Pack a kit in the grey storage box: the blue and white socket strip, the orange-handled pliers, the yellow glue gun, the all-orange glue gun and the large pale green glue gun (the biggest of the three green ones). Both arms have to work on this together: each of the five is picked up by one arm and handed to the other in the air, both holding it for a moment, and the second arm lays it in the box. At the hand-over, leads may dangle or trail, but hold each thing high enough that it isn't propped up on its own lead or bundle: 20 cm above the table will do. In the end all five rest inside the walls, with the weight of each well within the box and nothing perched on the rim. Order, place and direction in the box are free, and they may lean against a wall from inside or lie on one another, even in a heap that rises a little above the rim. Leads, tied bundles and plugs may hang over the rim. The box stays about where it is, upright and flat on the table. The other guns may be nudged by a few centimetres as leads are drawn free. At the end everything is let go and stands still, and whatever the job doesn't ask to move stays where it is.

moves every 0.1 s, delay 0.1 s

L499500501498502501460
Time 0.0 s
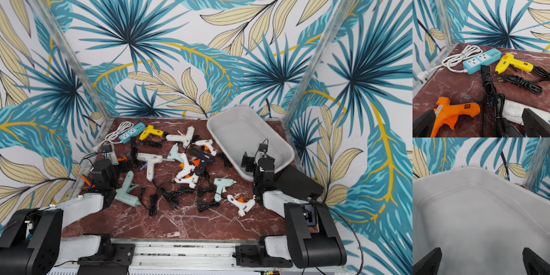C552 R563677365511531594599502488093 L401676362480532593598499521093

L499501501496504503460
L497501503491510506476
L495498506488515509500
L495494510484522512500
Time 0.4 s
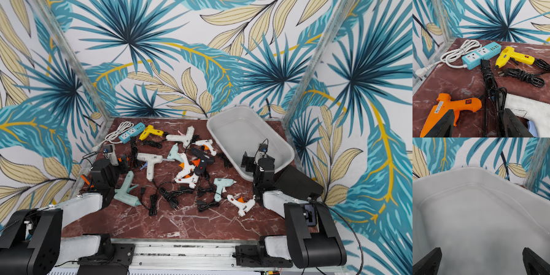C552 R563677365511531594599502488093 L400678361483537591598502517052

L499495510481527514500
L501501507478531515500
L503508504475533515500
L503515501473535514500
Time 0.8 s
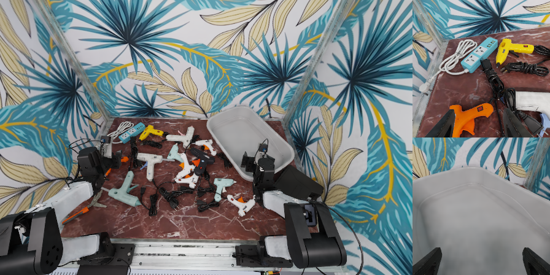C552 R563677365511531594599502488093 L396674366495549587598517496051

L504517499472536513500
L504515497473536512500
L504513495473536511500
L503513492474537510500
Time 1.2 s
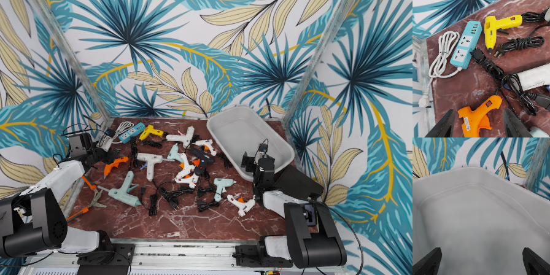C552 R563677365511531594599502488093 L393676370511569572589526462051

L502512490474537509500
L501512488474537508500
L502511487473537508500
L502510485473537507500
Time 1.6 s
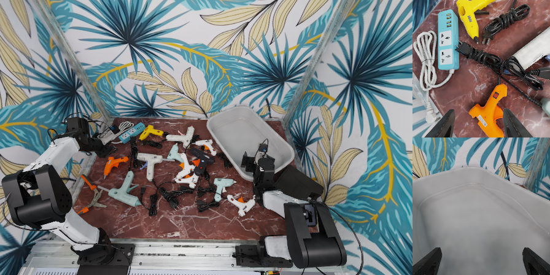C552 R563677365511531594599502488092 L391677374521584550567525430051

L501510482473536506500
L500510479474533506500
L500509477475531505500
L502507475478524503500
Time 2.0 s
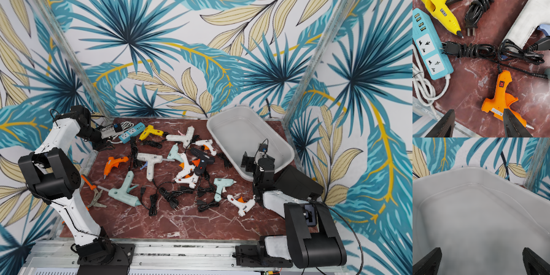C552 R563677365511531594599502488092 L388679378524593527539516409051

L505505476481519501500
L507504475485512500500
L507502479489508499500
L507502482491504498500
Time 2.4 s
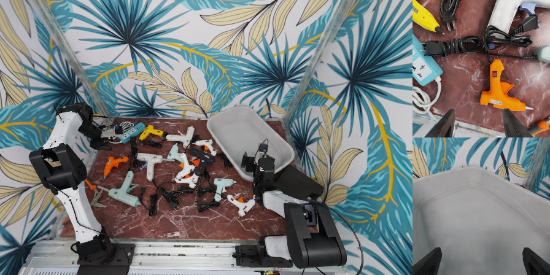C552 R563677365511531594599502488092 L387680376523597512523507403051

L506502486493503498500
L506501488493502498500
L505501489494502498500
L505501491495501498500
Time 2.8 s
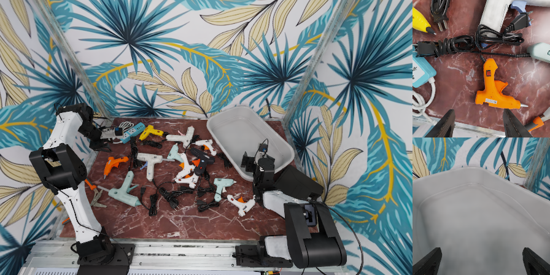C552 R563677365511531594599502488092 L387680374523597509521504402051

L504502493496501498500
L502502496
L501501498
hold
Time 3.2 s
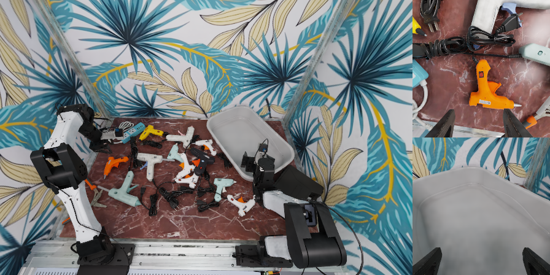C552 R563677365511531594599502488092 L388680371525597504520499402051

hold
L500499502
L500499502
L500499502
hold
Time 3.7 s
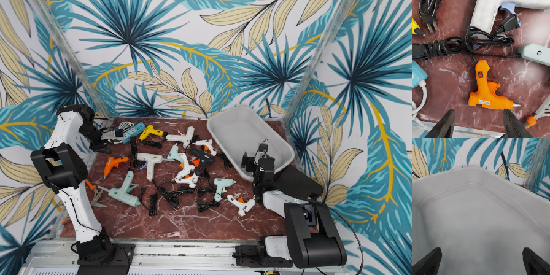C552 R563677365511531594599502488092 L388680371525597504520499402051

hold
L502504501
L503509501
L507521502
L511531502
L513539504
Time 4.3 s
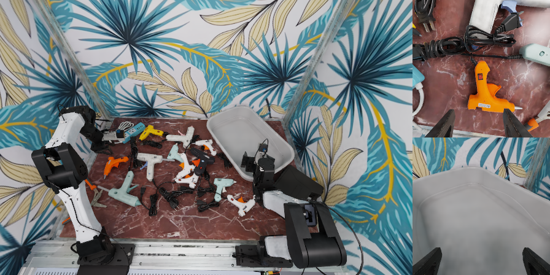C552 R563677365511531594599502488092 L389684371525597502519497402051

L512541508503500501500
L509539510505499501500
L506536511505499502500
L503530510505498501500
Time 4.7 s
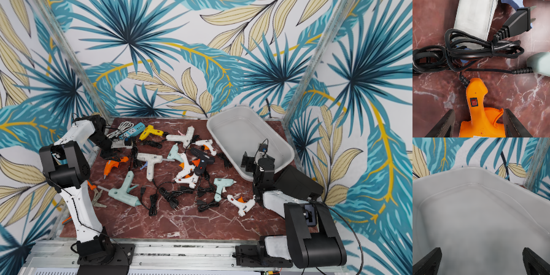C552 R563677365511531594599502488092 L394698370526597500517495402051

L502525509504498501500
L501520506502498501500
L501516504
L501511502
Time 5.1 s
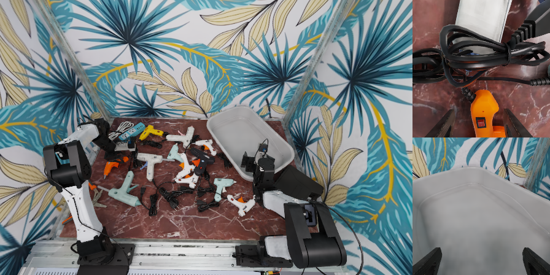C552 R563677365511531594599502488092 L394704373525597503517499401051

L501508499
L501507498
L501507497
L501507497
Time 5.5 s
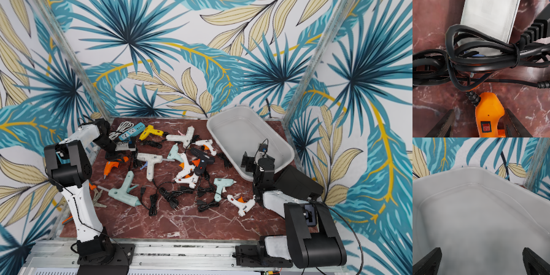C552 R563677365511531594599502488092 L394705373525597505517500402051

L501506497
L501503499
hold
hold
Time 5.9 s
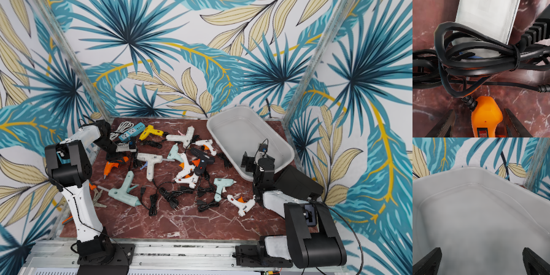C552 R563677365511531594599502488092 L395706373525597504518499402051

hold
hold
R500500500500500500460 L500501499500500500460
R500500500500500500460 L499501499500500500460
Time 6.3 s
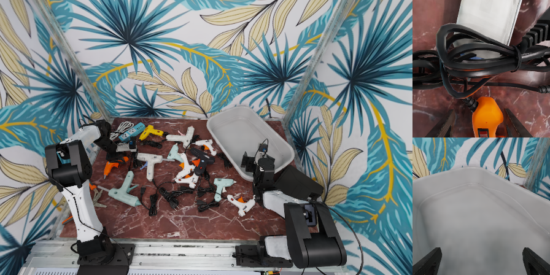C552 R563677365511531594599502488083 L395706373525597504519499402043

R500500500500500500480 L499500500500500500467
L499500500501500500472
L499500500501500500472
L499499500501500500472
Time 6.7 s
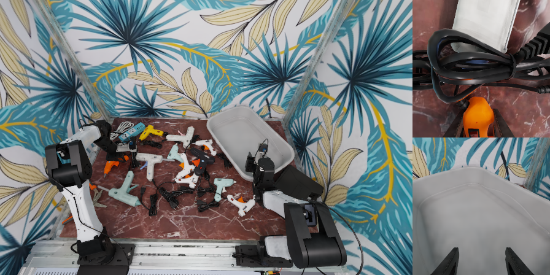C552 R563677365511531594599502488053 L395706373525597504519499402028

R497498498501499500500 L499496500
R495496496502497501500 L500492500
R489491491504494502500 L501481500501499499490
R483485486506491502500 L501470499502498498490
R474476480510486504500 L508452497501493495490
R465470476512482504500 L516435496500489492490
R459468472513478505500 L528417495500483486490
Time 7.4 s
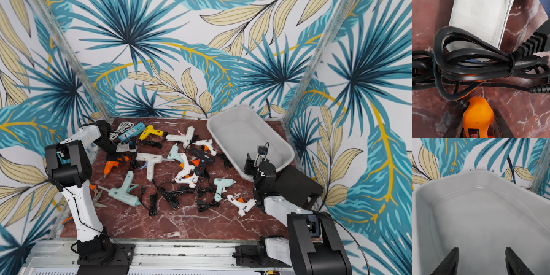C552 R559674360502527596600504496053 L396704371527596501521496402028

R456467471514476505500 L538408492499478482490
R455468469514475506500 L548407486495475478490
R454470468513475505500 L556410482492473475490
R454470468513474505500 L563419479488473473490
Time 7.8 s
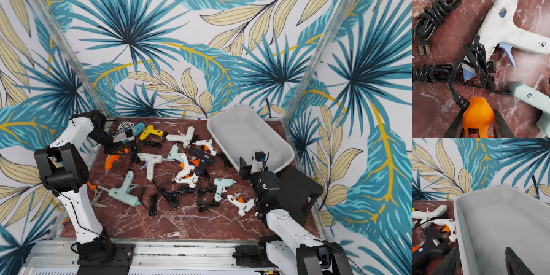C552 R547664352480512597598508519053 L404683370539592506539489409028

R455469467513474506500 L567425478487473472490
R456470466512474506500 L574435477484475471490
R455471465512474506500 L578443477483476470490
R456470465512474506500 L582450475480478469490
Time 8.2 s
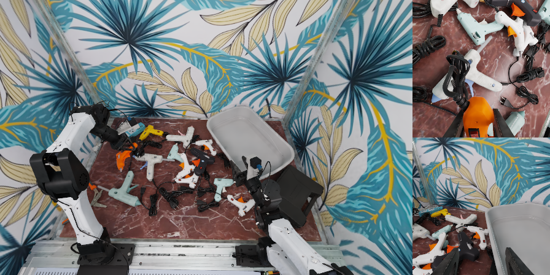C552 R533654343456498590589508544053 L423667365557582505555466423028

R457471464512475506500 L581454478479479469490
R458470464512475506500 L580452483479481470490
R459469463512475506500 L578450486479482469490
R460468466512476506500 L577448487478485469490
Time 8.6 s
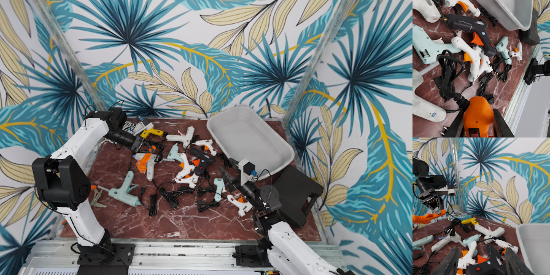C552 R519646333435485574575505566053 L448661356575566498555436446028

R460466470512477506500 L575447487477488469490
R460465477512479506500 L573445489476492470490
R461464484512481506500 L572443489476496470490
R467467490510485505500 L564444491478499473490
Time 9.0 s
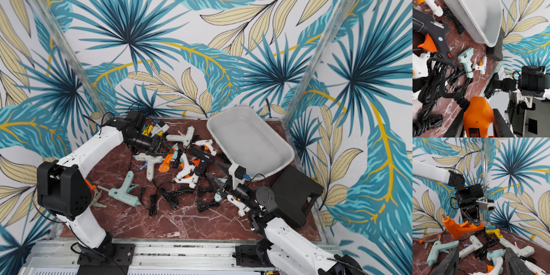C552 R506639326420477555557501582053 L472654349588546491543413475028

R473470493509488505500 L556444491480501475490
R482473496508492505500 L540447495487502479490
R487481498505495504500 L527452497493503483490
R493487498503497502500 L514457498499503487490
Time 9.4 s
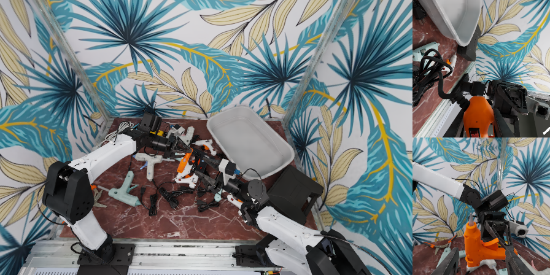C552 R497633325415472544546496589053 L489649346595528483528404500028

R496490498502498502500 L506463498503502490490
R498492498 L502469498505502492490
R498493498 L501473496506502494490
R498494498 L501474495507503494490
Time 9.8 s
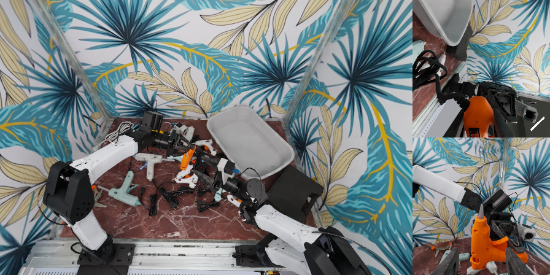C552 R496632325414470542545496589053 L491645347596522483523403505028

R498494499 L500474495507503494490
R498495499 L500475495507502495490
R499496499 L500479497507502496490
L500485498505501497490
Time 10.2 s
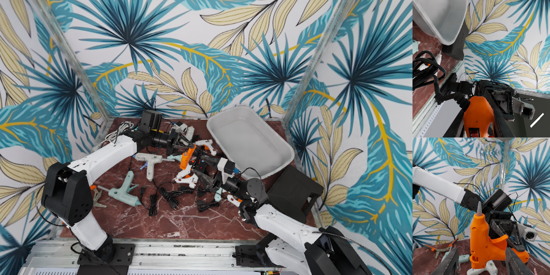C552 R496631325414469541545495589053 L491641346596519482520402502028

L501493501503501499490
L501499502
L501501502
L501504501
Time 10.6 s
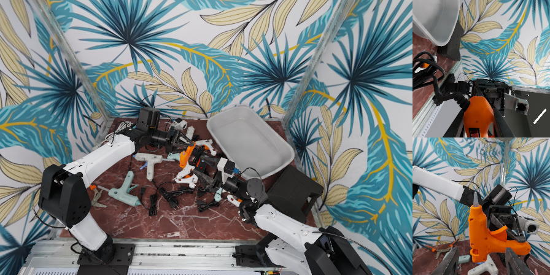C552 R496631324414469541544495589053 L491637346597517481517402497028

L500507501
L500506501
L500506501
L501505502
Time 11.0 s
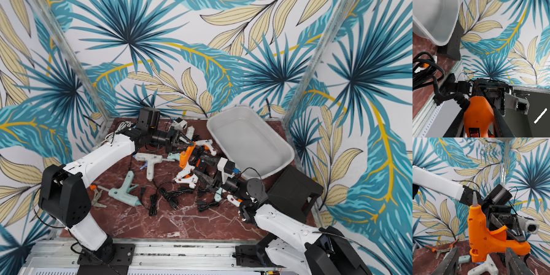C552 R496630324414469541544495589053 L491637346597518481518402497028

L501504502
L501504502
L501504502
L500504502
L500502502
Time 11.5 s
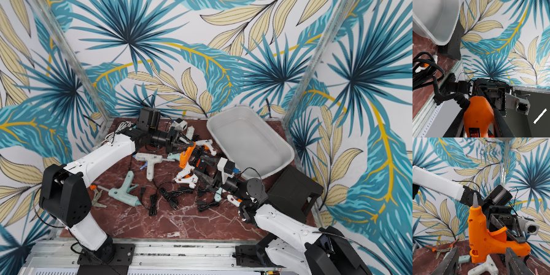C552 R495631325414469541544495589053 L491638346596518481518402498028

hold
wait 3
R496498501
R492496501
R483493503501499500500
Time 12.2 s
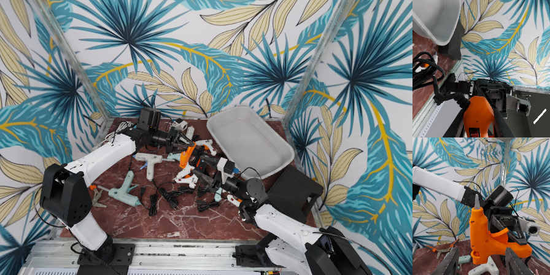C552 R495630324414469540544495590053 L491638346596518481518402498028

R477493507
R474495512
R475497515499503499500
R483499515499504499500
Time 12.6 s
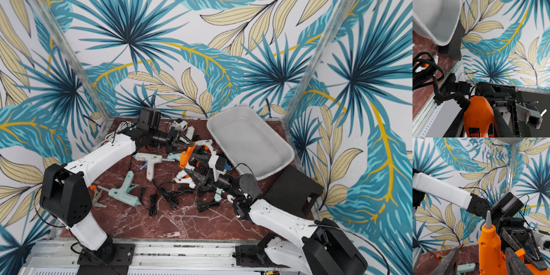C552 R487625324413467536540495592053 L491638346596518481518402498028

R488503514499504499500
R495505510500504498500
R498506508500504498500
R499506506500503499500
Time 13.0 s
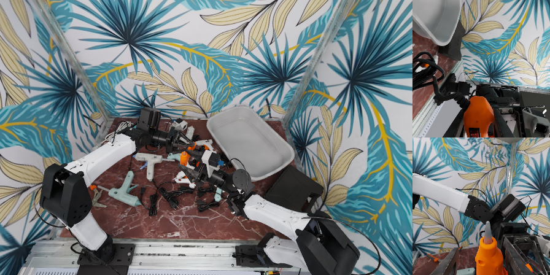C552 R483624326413467537541495591053 L491638346596518481518402498028

R499505505500503499500
R499505505500503499500
R499505505
R500505505
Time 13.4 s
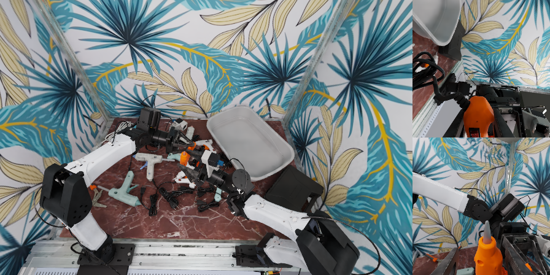C552 R483624327413468538542495591053 L491638346596518481518402498028

R500503503
hold
hold
hold
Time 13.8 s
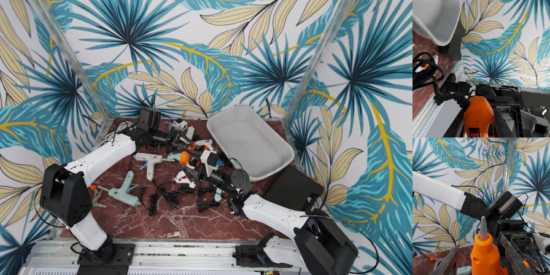C552 R483625328414468540543495590053 L491639346596518481518402498028

R500500499500500500460
R500500499500499500460
R500500499500499500466
R499500497500498500470
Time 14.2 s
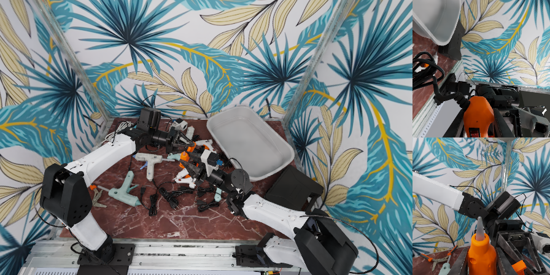C552 R483625328414468541545495589030 L491638346596518481518402498028

R499500498500498500470
R500500498500499500470
R499500498
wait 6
L500500500500499500526
L500500500500499500526
L500500500500499500523
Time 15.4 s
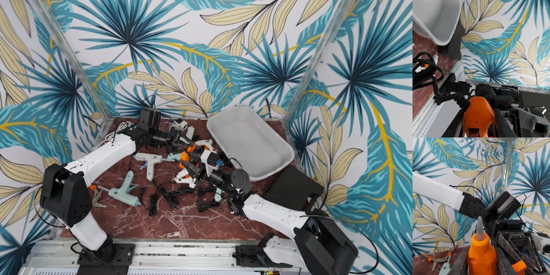C552 R483625328414468540544495590030 L492638346597518481518402498041

R502500502
R503500503 L499502498
R502499503 L499502498
R508501503499503500490 L493502499
